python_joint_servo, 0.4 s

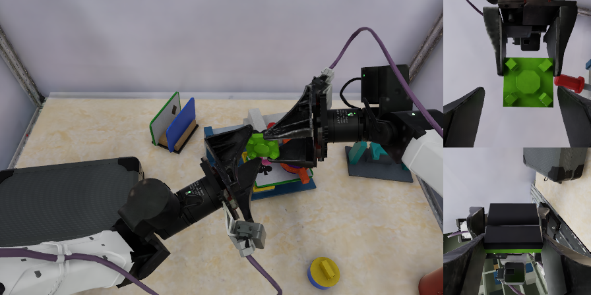R joints 8 92 78 -26 -67 49, 337 -96 299, 17 95 -25, -3 -25 -97, 56. L joints -47 94 44 64 17 78, 321 -59 300, 42 -88 23, -3 -27 -96, 82. Camera 8 5 719, 61 -2 -79, -1 -100 2
right.servo_j([0.131, 1.606, 1.362, -0.462, -1.165, 0.863])
right.gripper.move(0.056)
left.servo_j([-0.825, 1.636, 0.773, 1.118, 0.292, 1.365])
left.gripper.move(0.082)

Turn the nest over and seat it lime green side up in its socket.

right.servo_j([0.131, 1.606, 1.362, -0.462, -1.165, 0.860])
right.gripper.move(0.014)
left.servo_j([-0.837, 1.665, 0.811, 1.074, 0.280, 1.372])
